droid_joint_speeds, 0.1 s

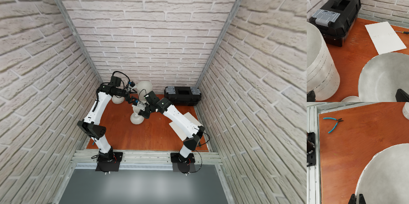R joints 48 96 109 -62 -23 -22, 238 52 315, 10 71 -70, 98 -18 -5, 4. L joints -13 104 122 -68 48 39, 379 85 359, 23 -82 -52, -95 -30 5, 93. Camera -112 -50 877, 64 0 -77, 1 -100 1

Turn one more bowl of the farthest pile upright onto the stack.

[0.01, -0.01, 0.01, 0.01, 0.02, 0.01, 1.00, 0.00, 0.02, 0.04, -0.05, -0.02, -0.01, 0.00]
